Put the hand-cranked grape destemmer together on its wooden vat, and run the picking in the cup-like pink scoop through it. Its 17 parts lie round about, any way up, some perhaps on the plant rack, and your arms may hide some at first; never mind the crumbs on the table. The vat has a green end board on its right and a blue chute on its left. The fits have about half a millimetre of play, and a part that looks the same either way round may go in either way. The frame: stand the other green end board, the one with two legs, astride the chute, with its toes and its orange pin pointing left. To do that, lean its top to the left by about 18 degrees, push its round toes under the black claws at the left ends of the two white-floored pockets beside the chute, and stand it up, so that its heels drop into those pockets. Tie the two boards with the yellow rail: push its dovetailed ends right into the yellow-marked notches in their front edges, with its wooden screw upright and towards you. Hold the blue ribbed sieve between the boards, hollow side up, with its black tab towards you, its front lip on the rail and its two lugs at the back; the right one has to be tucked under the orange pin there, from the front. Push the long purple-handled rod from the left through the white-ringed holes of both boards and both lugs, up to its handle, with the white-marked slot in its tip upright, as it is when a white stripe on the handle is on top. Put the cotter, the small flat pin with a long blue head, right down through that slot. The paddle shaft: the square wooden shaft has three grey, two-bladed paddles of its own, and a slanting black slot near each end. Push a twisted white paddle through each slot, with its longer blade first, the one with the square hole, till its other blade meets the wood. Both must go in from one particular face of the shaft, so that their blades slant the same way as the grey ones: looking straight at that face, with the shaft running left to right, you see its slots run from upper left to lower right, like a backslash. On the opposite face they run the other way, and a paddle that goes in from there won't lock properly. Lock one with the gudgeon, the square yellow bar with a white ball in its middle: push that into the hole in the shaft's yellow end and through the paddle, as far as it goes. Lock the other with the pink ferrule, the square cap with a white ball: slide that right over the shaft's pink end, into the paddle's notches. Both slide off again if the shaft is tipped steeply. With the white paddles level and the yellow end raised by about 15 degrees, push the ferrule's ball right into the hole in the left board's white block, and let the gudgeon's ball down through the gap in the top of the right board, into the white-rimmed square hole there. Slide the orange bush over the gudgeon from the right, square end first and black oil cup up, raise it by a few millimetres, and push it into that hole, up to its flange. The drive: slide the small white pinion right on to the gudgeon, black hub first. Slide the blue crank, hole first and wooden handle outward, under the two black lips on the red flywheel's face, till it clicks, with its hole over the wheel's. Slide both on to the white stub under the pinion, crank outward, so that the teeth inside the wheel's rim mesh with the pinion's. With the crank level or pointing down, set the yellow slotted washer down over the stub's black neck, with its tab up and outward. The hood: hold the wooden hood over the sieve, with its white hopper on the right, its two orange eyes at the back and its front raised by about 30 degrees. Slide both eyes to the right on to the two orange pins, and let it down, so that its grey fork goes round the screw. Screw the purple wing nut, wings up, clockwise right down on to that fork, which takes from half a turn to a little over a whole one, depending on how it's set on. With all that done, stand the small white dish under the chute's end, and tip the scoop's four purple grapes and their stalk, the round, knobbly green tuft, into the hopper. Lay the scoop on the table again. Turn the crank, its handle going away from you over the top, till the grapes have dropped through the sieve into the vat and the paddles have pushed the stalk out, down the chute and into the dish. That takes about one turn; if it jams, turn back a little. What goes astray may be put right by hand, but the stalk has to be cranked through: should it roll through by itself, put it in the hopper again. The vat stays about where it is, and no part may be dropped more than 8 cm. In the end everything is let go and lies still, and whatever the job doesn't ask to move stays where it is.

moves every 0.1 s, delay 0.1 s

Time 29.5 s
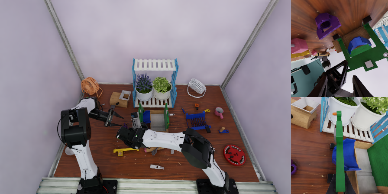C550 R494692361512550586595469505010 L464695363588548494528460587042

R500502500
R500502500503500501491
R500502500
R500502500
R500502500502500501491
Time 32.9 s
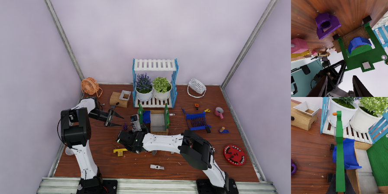C550 R494693360512543589595468503010 L464695363588548494528460587042

R501497504495501501491
R501495504495500501491
R501494504495500501491
R502492503495500501491
R502490503495500501491
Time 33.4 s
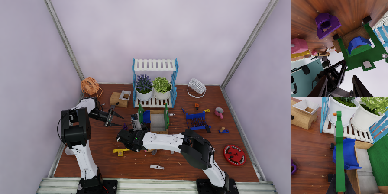C550 R494693360512547588595469504010 L464695363588548494528460587042

R502489503495500500491
R502488503495500500491
R502488502495500500491
R503489501496500500491
R502490500
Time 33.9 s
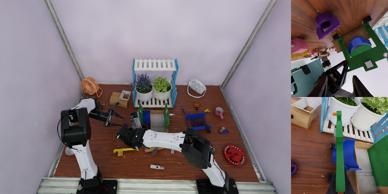C550 R494692361512550586595469505010 L464695363588548494528460587042

R502491500
R502491500
R502491500
R502492499
R501493499
